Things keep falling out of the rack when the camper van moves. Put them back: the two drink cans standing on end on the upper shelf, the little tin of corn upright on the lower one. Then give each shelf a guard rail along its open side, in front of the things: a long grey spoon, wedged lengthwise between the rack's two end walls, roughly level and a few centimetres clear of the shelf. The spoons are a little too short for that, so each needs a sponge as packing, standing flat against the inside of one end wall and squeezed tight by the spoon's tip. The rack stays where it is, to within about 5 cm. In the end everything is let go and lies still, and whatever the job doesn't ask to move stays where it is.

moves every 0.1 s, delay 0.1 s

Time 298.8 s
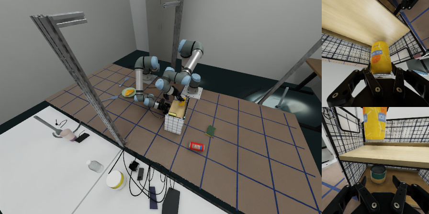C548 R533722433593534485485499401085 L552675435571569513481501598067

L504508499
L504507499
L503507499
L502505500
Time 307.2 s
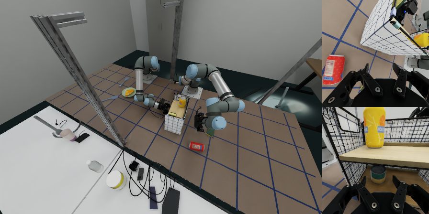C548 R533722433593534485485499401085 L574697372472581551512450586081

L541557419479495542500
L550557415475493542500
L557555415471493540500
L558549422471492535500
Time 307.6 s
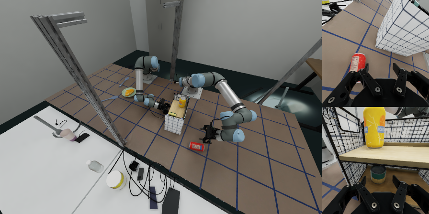C548 R533722433593534485485499401085 L583711353442573536522471593081

L554540434473493529500
L543529451479494521500
L530518468486496513500
L518510482492497507500
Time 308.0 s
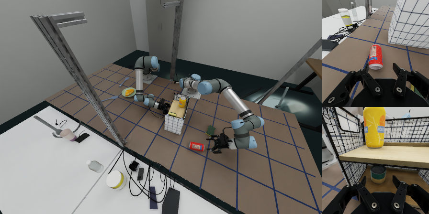C548 R533722433593534485485499401085 L594720339426564520521493598081

L510505491496499503500
L505502496
L503501498
hold
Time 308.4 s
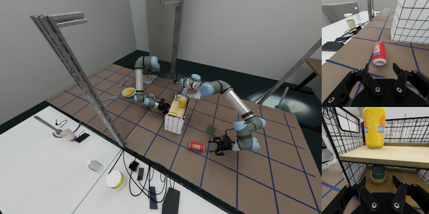C548 R533722433593534485485499401085 L597722336423562516519499598081

hold
hold
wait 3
L495503501500500500507
L490507502500500500507
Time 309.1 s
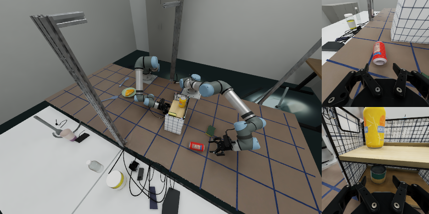C548 R533722433593534485485499401085 L598722336423562516519500598081

L485511503500500500507
L481512504500500500507
L480511504
L480512504
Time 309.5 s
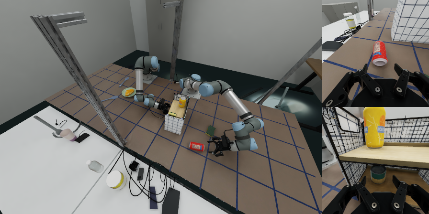C548 R533722433593534485485499401085 L594725337423562516519499598088

L480512504
L479512504499501500500
L483510503
L483509503
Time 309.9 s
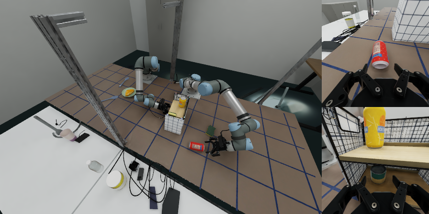C548 R533722433593534485485499401085 L590728338423562516520499598088

L483509503
L483509503
L485508503
L486508503
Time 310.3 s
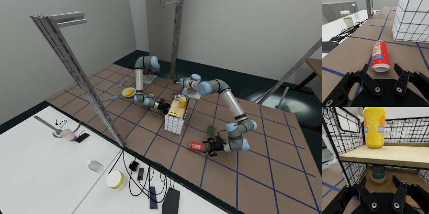C548 R533722433593534485485499401085 L587731338423562516520500598088

L487507503
L489505502
L492502501
L495500501
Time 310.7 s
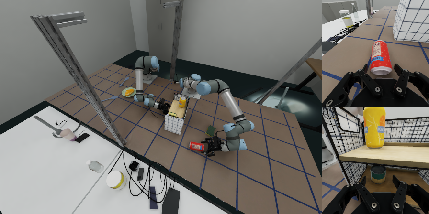C548 R533722433593534485485499401085 L584733339423562516520500598088

L497499500500501500460
L498498500500501500460
L498498500500501500460
hold
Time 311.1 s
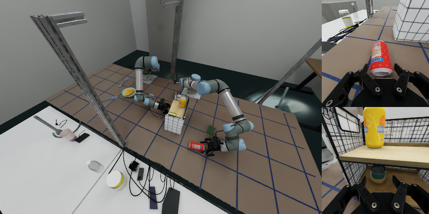C548 R533722433593534485485499401085 L583733339423562516521500598084

L499500500500500500460
L499501500500500500460
L500501500500500500460
L500501500500500500460
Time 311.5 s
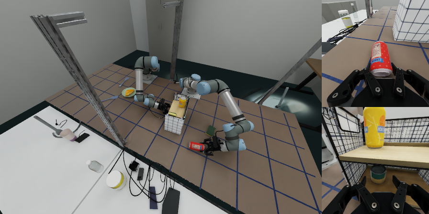C548 R533722433593534485485499401085 L583733339423562517521500598067

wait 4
L500495500
L500489500
L500483500
L500477500
L501472499
L501476499
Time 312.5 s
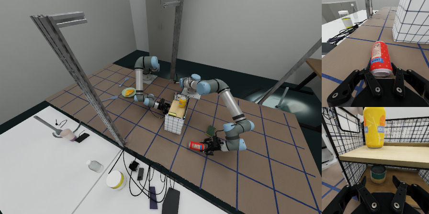C548 R533722433593534485485499401085 L583731339423562517521499598067

L501482499
L501488499
L501492499
L501494500
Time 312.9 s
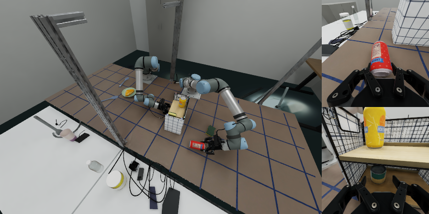C548 R533722433593534485485499401085 L583727339423562517521500598067

L501497500
hold
hold
L500502500
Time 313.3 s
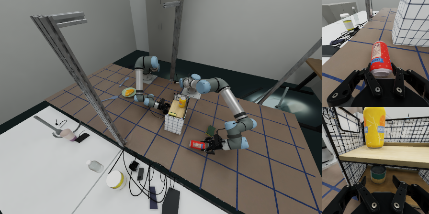C548 R533722433593534485485499401085 L583725339423562517521500598067

L500503501
L500502500
L499502500
hold
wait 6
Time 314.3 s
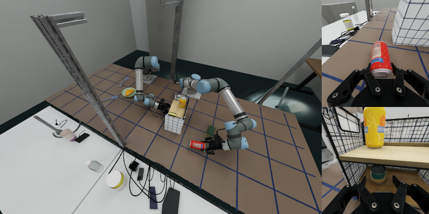C548 R533722433593534485485499401085 L583725339423562517521500598067

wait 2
L497485502
L486447508502501498490
L470392520503502496490
L472397519503502496490
L457352537504503494490
L466384532503502495490
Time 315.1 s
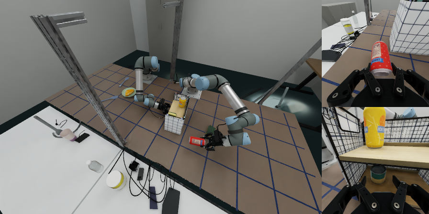C548 R533722433593534485485499401085 L577704343425563519522497597067

L453346555504503493490
L463380546503502495490
L473410537502502496490
L464384558503502495490
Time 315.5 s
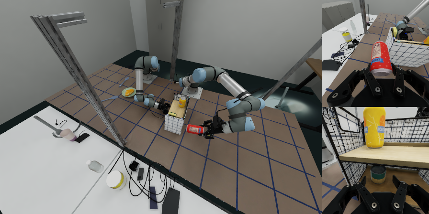C548 R533722433593534485485499401085 L568676352428566523524493597067

L472410547502502496490
L461379572503502494490
L470406559502502495490
L467398571502502495490
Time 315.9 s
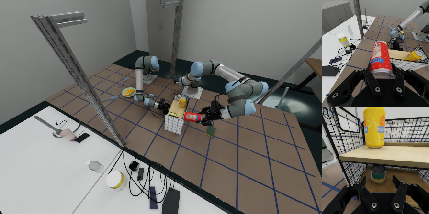C548 R533722433593534485485499401085 L560652364431568525525490596067

L472414565502502495490
L480436550501501497490
L487458534
L493476519
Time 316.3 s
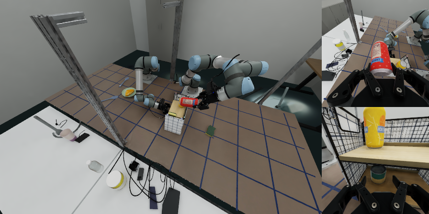C548 R533722433593534485485499401085 L553632379434570528526487596067

L497488510
L499493505
L500497503
hold
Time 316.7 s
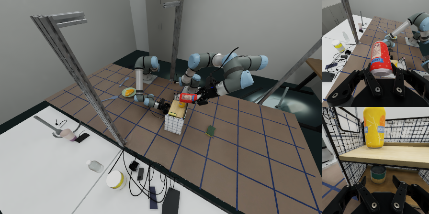C548 R533722433593534485485499401085 L552627382434570528526487596067

hold
L501502499
L501503498
L501502498
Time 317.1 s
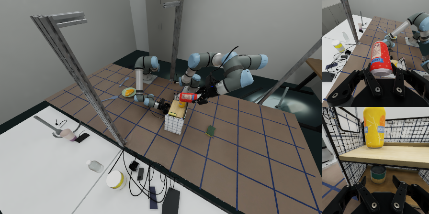C548 R533722433593534485485499401085 L552627383434570527526487596067

L500502498
L500502499
L500501499
hold
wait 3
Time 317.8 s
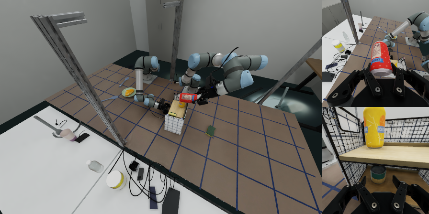C548 R533722433593534485485499401085 L552627382434570528526487596067

L499502502501501498490
L497509507502502495490
L493521514505503489490
L489534522508505481490
L486546531509507473490
L485554537510508465490
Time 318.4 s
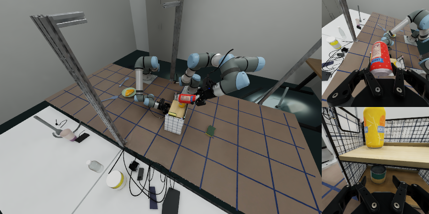C548 R533722433593534485485499401085 L550633386443575533527479594067

L486561541508508458490
L488564541505508453490
L490564539501507448490
L492561535495506446490
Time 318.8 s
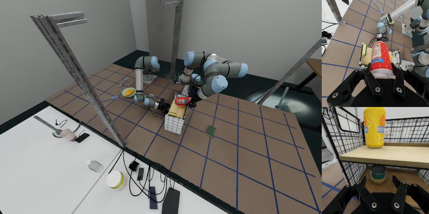C548 R533722433593534485485499401085 L547646394469586541525465590067

L492555529489506445490
L492546523482505446490
L490537517477505449490
L488528512472505453490
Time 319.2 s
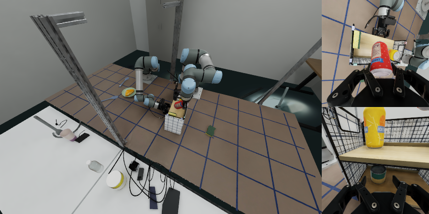C548 R533722433593534485485499401085 L546661402513592536512462592067

L485519508470504458490
L483512505469504464490
L483505504470504471490
L484501503474504478490
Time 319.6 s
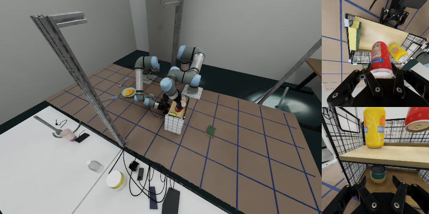C548 R533722433593534485485499401085 L542667404547587514505481598067

L487499502480503485490
L491498501487503490490
L495498501492502495490
L498498501496501497490
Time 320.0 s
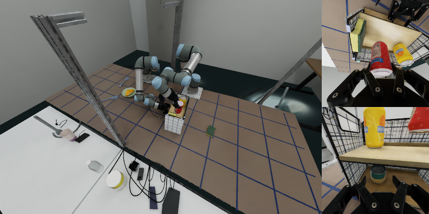C548 R533722433593534485485499401085 L539667404560580498506498600067

L499498501
hold
hold
hold
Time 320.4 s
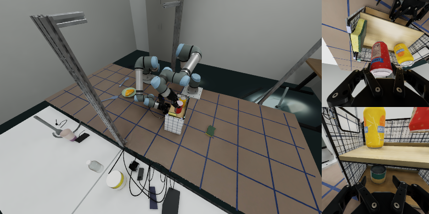C548 R533722433593534485485499401085 L539667405561579496507500600067

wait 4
L502505499
L503509498
L505513497
L506515496
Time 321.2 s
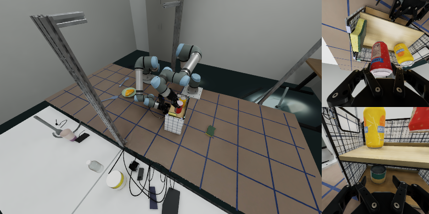C548 R533722433593534485485499401085 L539667405561579495507500600067

L506515496
L505515497
L505514497
L504513497
